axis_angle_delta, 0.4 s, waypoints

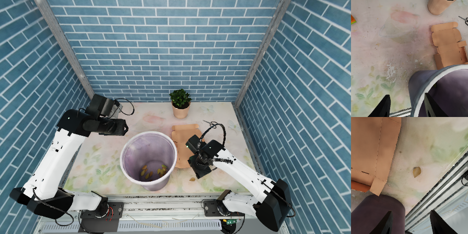R 150 -161 127, 3 15 -99, -89 -45 -10, 50. L 274 187 319, 48 -21 -85, -12 -98 17, 44. Camera -125 -45 883, 64 -2 -77, -1 -100 2

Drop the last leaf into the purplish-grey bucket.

right position: -0.1 -0.1 -8.8; rotation: -0.10 0.82 -0.56 6.0; gripper: 5.0
left position: 0.2 0.1 0.2; rotation: 0.03 -0.76 0.65 0.7; gripper: 4.5
